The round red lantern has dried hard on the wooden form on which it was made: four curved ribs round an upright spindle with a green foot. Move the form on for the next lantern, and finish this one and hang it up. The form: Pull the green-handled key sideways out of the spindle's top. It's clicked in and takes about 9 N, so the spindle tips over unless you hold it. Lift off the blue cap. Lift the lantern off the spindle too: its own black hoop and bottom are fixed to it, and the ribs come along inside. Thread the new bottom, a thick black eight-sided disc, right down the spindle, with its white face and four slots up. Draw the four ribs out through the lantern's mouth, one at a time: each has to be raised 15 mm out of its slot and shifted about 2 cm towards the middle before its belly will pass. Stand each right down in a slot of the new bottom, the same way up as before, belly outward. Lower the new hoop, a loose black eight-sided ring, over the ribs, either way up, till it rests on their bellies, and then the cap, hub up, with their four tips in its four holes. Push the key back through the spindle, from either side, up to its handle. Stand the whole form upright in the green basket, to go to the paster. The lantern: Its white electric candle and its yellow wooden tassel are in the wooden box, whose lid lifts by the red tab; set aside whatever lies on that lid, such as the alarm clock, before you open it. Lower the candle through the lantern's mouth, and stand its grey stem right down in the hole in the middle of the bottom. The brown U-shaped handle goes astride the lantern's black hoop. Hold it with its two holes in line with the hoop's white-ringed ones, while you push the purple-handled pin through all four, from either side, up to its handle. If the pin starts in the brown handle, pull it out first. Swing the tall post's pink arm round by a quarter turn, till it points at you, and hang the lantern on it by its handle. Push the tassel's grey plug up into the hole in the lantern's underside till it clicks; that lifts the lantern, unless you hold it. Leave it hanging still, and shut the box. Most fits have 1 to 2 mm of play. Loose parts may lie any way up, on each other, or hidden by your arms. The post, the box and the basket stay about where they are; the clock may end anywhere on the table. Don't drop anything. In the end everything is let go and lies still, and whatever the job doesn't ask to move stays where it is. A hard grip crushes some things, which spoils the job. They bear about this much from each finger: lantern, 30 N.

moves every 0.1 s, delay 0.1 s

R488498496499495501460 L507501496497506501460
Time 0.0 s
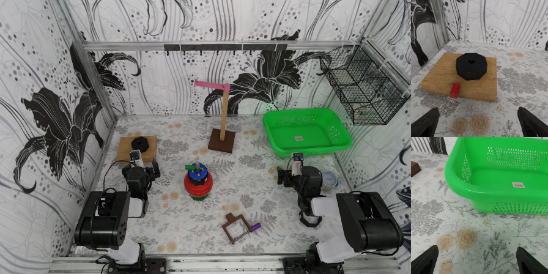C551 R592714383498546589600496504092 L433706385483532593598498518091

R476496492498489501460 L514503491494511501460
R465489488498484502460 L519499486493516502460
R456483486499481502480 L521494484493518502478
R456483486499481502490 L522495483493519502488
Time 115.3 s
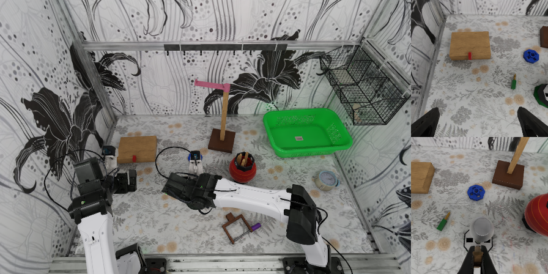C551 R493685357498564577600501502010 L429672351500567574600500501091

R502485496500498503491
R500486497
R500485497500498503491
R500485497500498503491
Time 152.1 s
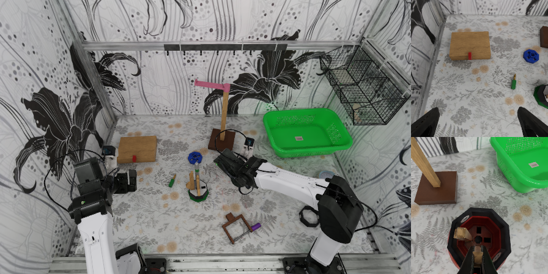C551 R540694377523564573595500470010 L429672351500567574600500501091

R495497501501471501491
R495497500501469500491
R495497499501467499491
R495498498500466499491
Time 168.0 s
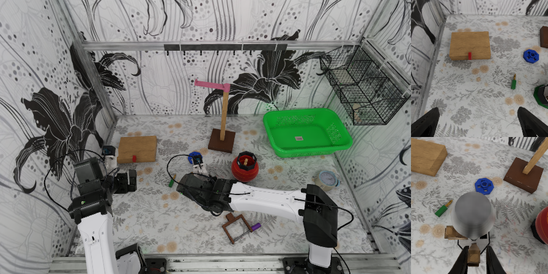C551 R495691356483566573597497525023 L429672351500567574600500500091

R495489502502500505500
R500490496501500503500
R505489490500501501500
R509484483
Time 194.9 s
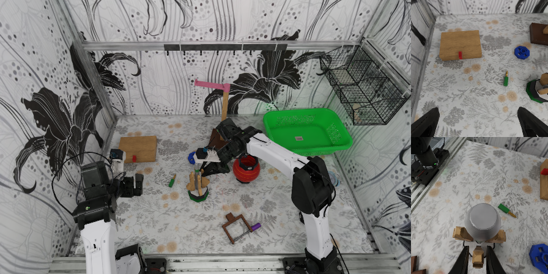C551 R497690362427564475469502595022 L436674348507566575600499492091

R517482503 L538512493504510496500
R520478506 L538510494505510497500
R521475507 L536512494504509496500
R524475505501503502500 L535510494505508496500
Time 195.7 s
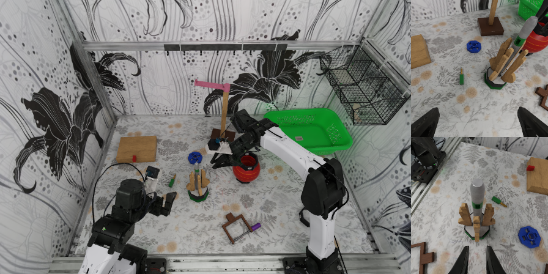C551 R510680366425564483477499597022 L467683340539559571590494456091

R523497501499513501500 L526501500506504495500
R528501500498516500500 L535504497507508495500
R524497504500514500500 L527502499506505495500
R522493506502515501500 L527500500506505495500
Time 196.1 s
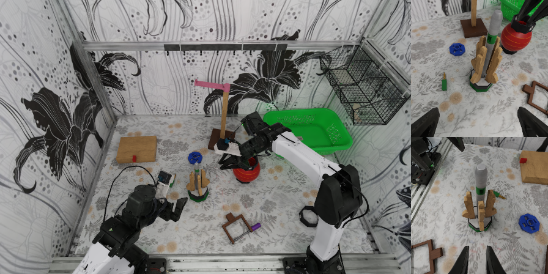C551 R516680364424564489487502599022 L476685338547556569585493448091

R523496504501515500500 L531499500507506494500
R529501501499517499500 L538502498507509494500
R524498503500515500500 L532503499505507495500
R524498503500515500500 L532501501505506494500
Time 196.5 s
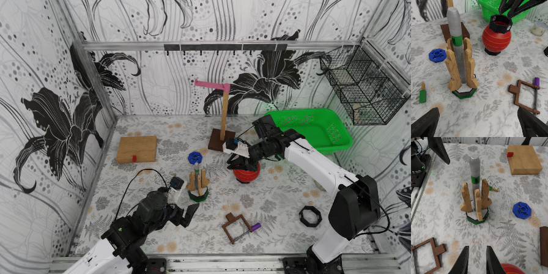C551 R524678363423564502503501600022 L488688335558551563576492436091

R525499503500516500500 L535498501506507493500
R530501502499517499500 L542500499506510493500
R525500503499515499500 L533499500506507494500
R525499503500515500500 L535497501506507493500
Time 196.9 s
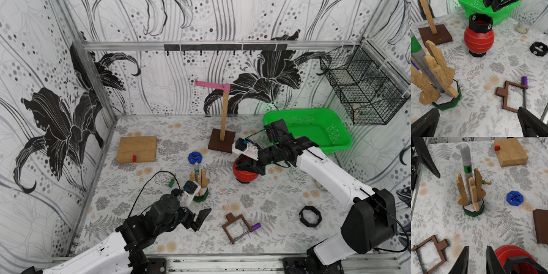C551 R530678362424565511516502599022 L498690333565549558570491429091

R526501502500516500500 L538497500506508493500
R531503500499518499500 L544498499506510493500
R524500502500514499500 L534497501506508493500
R524499503500514499500 L534497501506508493500
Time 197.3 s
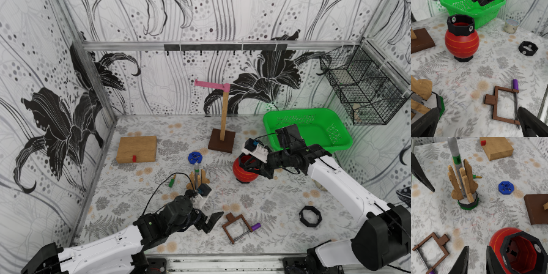C551 R538677361427565522531503595022 L509694333571548552563492422091

R526502503500516499500 L538495500506510493500
R532504501499518499500 L547497498506512493500
R525502501499514499500 L536494498505510494500
R524500502500514500500 L539486500506510492500
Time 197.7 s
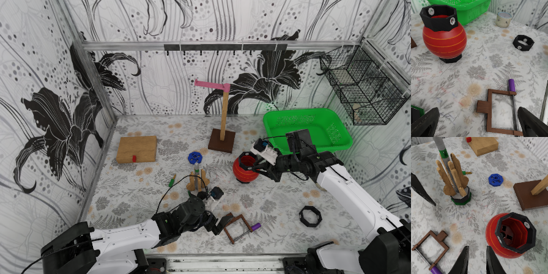C551 R545677360431566532544503590022 L518701332574549546556492417091

R526503501499516499500 L544482501507511490500
R532505499498518499500 L552490500506513492500
R525502501499514499500 L538491498505510494500
R525502501499514499500 L538490498505510493500
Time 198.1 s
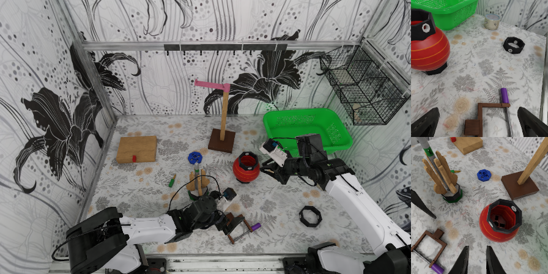C551 R553675360437565541556502583022 L530703333580546539548493412091

R527506499498515499500 L541490499506511493500
R533507497497518498500 L550497500505512494500
R535505496498519498500 L551501498505513495500
R535503497498520499500 L551499497505513494500
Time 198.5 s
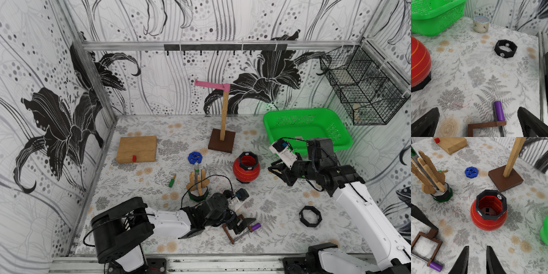C551 R560675359443565550568502574022 L541705333584544533539493408091

R535506497497520499500 L551498497505514494500
R525507498497514499500 L536495498504510495500
R525507498497514499500 L535496497504510495500
R527507497497515499500 L538499497504511495500
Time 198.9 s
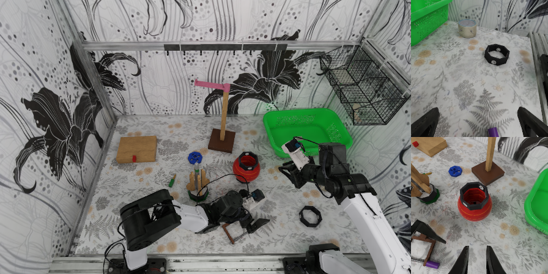C551 R569673358453565559579502561022 L554707333588541524529494405091

R533506497497518499500 L547503497504513496500
R525505497498514499500 L535503496503510497500
R525505497498514499500 L534502495503510497500
R527507497497515499500 L537503495504511496500
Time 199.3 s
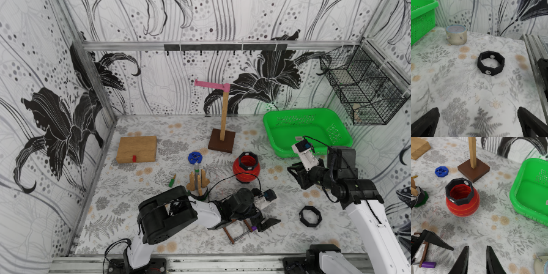C551 R576673357462565565587502550022 L566709334591539517520496402091

R533506497497518499500 L546506497504513496500
R525506498498514499500 L533507496503510498500
R525505497498514499500 L532507495503510498500
R528505497498515499500 L534507494503511498500
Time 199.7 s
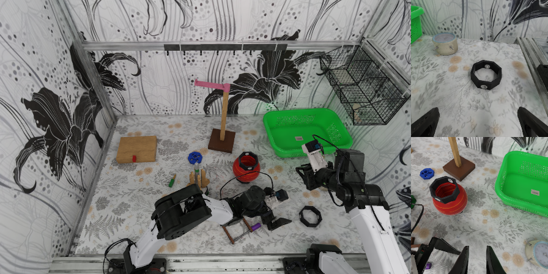C551 R583672356471566570593502537022 L577710335593535510511498401091

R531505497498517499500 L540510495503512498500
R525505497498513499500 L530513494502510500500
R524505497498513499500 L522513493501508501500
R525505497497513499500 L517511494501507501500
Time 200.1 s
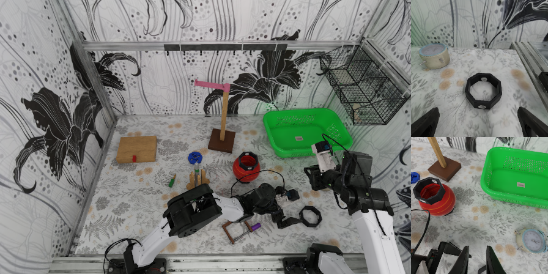C551 R591672355481566573597501524022 L588711335595531503503500400091

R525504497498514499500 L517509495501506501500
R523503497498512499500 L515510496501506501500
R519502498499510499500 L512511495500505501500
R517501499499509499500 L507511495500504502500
